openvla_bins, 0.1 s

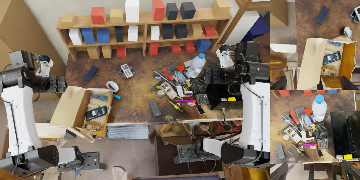R 353 -63 708, -2 -5 100, 100 -3 2, 95. L -354 -17 713, 2 6 100, 100 -3 -2, 95. Camera 914, -1 -47 -88

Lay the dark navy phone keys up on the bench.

122 129 129 135 124 132 255 129 121 135 129 131 132 255
